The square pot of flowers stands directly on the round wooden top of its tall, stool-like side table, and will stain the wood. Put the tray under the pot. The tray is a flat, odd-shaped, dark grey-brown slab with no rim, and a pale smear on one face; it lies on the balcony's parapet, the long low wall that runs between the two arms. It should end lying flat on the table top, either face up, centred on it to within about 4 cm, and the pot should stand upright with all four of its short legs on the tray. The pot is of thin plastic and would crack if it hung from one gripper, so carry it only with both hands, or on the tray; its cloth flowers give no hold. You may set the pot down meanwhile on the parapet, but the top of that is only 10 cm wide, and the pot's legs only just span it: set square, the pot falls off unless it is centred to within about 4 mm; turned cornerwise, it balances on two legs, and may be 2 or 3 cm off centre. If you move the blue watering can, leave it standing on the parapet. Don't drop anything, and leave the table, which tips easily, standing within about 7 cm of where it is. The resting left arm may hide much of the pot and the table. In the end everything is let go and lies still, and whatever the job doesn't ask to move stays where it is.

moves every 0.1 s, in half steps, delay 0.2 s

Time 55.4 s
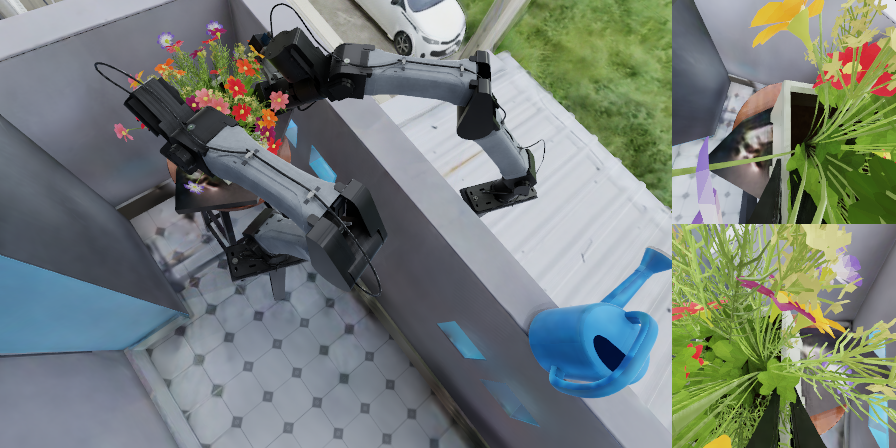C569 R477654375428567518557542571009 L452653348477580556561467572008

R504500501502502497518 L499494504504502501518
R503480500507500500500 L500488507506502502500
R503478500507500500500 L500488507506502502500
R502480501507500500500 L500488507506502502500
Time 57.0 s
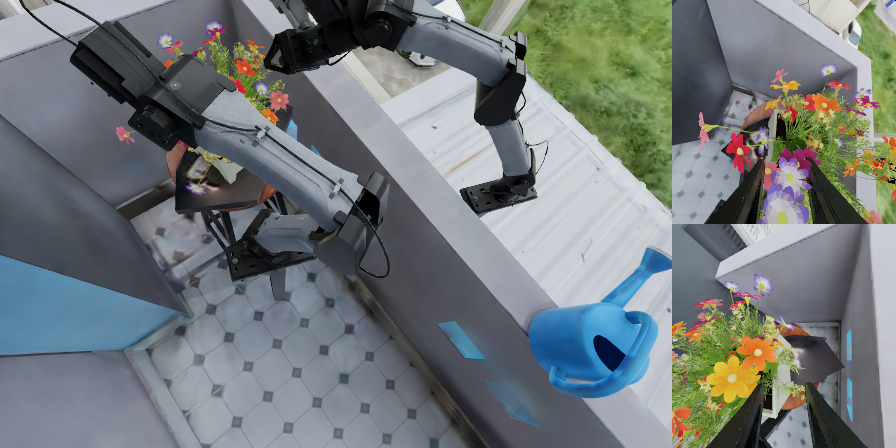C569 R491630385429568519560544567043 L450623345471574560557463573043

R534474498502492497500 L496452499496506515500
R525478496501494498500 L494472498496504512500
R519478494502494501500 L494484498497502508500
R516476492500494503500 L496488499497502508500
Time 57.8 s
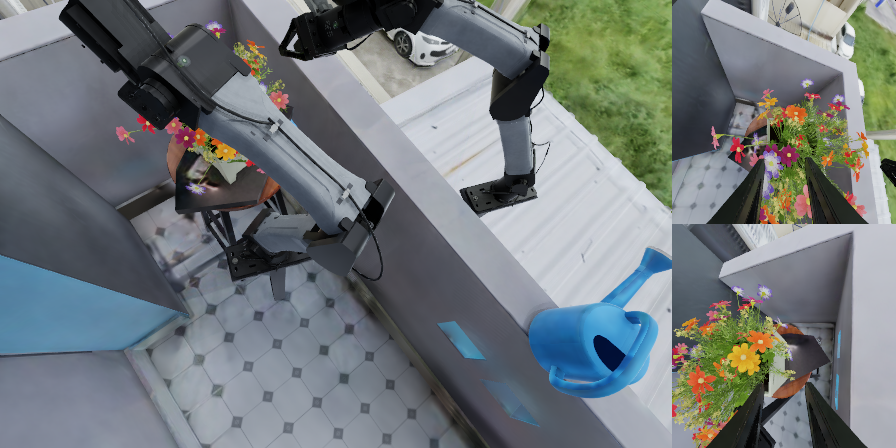C569 R497625386430569519559541570043 L451612346467571562564469570043

L498498499
R497506500
R496508502
R496506502
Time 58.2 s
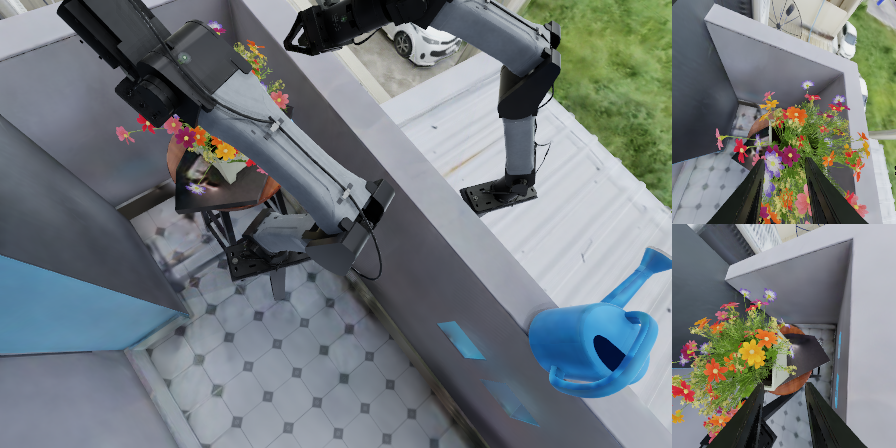C569 R499621386428568518557542571043 L451611345466571561565471570043

R496506502
R496506502
R497506500
R497506500
R497506500
R497506500
R497506500
R497506500
R497506500
R497506500
R497506500
R497506500
R497506500
R497504500
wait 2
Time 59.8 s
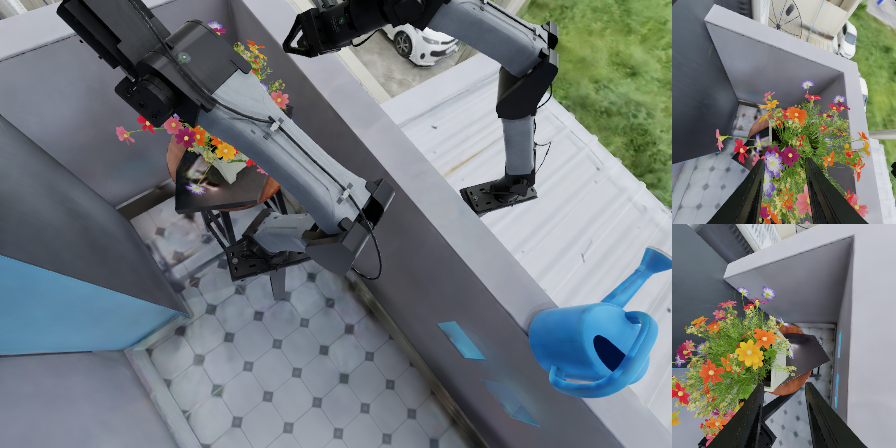C569 R498623386429568517557542571043 L451611345466571561565471570043

done
